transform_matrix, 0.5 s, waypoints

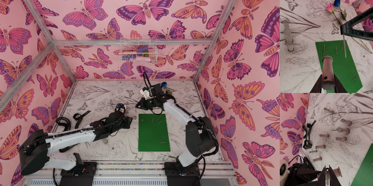R 329 -39 185, 18 78 -60, 25 -63 -74, 6. L 256 5 148, 61 -52 -61, -26 -85 46, 19. Camera -126 -62 882, 63 1 -78, 0 -100 -1
right matrix: 0.951 0.252 0.178 0.329 0.021 -0.627 0.779 -0.039 0.307 -0.737 -0.602 0.185; gripper: 0.006
left matrix: 0.751 -0.264 0.605 0.256 0.117 -0.848 -0.516 0.005 0.650 0.459 -0.606 0.148; gripper: 0.019

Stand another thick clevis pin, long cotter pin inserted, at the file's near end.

right matrix: 0.934 0.304 0.187 0.328 0.021 -0.570 0.821 -0.023 0.357 -0.763 -0.539 0.200; gripper: 0.000
left matrix: 0.723 -0.271 0.636 0.263 0.152 -0.835 -0.529 -0.002 0.674 0.479 -0.562 0.156; gripper: 0.000
